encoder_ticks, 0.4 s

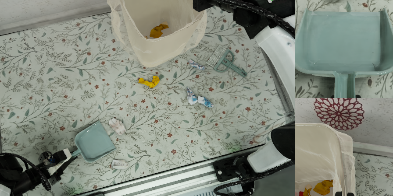R joints 6 112 113 -39 -6 0, 546 -218 301, 80 19 -57, 20 -98 -5, 2. L joints 34 86 31 -51 45 109, 184 285 38, 24 -69 -68, -94 -34 1, 16. Camera 180 12 741, 20 -6 -98, -24 -97 1
2119,3319,3337,1608,1983,2051,2,2434,3022,2404,1471,2563,3288,16

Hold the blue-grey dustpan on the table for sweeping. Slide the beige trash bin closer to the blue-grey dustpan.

2203,3347,3370,1603,2062,2108,0,2434,3022,2404,1470,2563,3288,0
